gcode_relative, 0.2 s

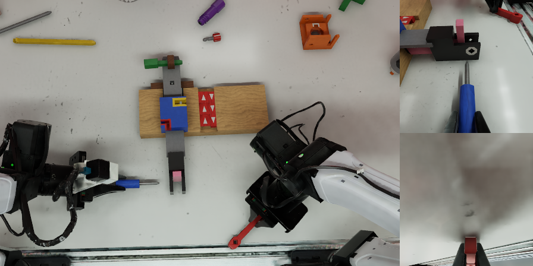R 93 -144 17, -29 31 -90, -73 -68 0, 10. L 165 119 25, 2 -87 -49, -100 -1 -1, 16. Camera 0 0 854, 31 -5 -95, -3 -100 4

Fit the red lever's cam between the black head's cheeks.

T1 G91 G1 X0.4 Y0.3 Z6.0 A0.1 B-0.1 C-0.1 S0.0
T2 G91 G1 X0.0 Y0.0 Z0.0 A0.0 B0.0 C0.0 S0.0
